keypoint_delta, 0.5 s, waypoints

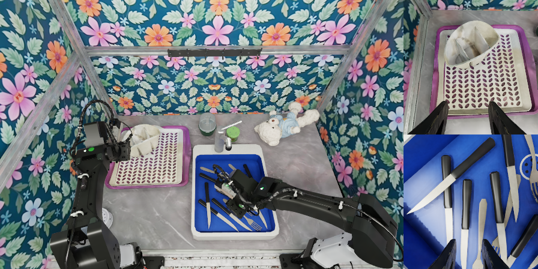R 111 807 303, -29 94 20, 63 3 78, 31. L -309 676 472, 1 76 65, 100 0 -1, 50. Camera 892, -1 78 63, 100 1 0

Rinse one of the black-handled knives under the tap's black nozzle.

R486511499521509500518506490 L500500500504500501495500501
